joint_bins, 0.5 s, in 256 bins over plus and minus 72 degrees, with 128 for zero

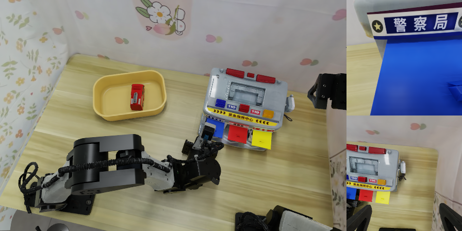R joints -12 77 98 -84 -7 -12, 277 -348 299, 47 3 -88, 4 -100 -2, 94. L joints -75 130 59 42 -60 -22, 264 -101 30, 95 -20 -24, -21 -98 -5, 0. Camera -26 -35 741, 42 6 -90, 14 -99 0

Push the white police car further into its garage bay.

128 128 128 128 128 128 255 118 120 124 116 119 118 0
